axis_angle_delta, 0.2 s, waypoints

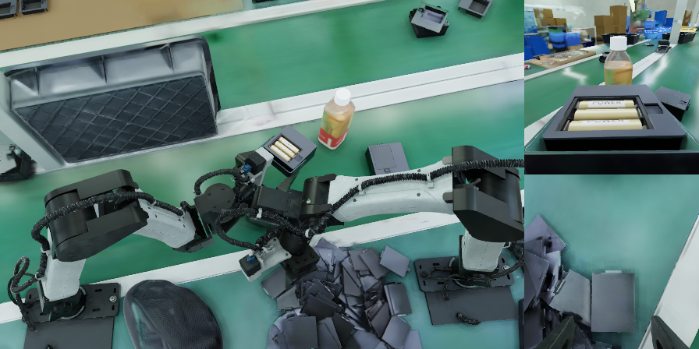R 22 -25 51, -41 30 -86, 84 50 -22, 62. L 240 -42 124, 68 -73 -2, -73 -68 1, 82. Camera -148 7 884, 43 -1 -90, -7 -100 -2

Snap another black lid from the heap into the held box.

right position: -0.4 -0.2 -1.4; rotation: 0.06 -0.94 0.33 0.5; gripper: 6.2
left position: 0.0 0.0 -0.1; rotation: 0.88 0.33 -0.32 0.6; gripper: 6.0
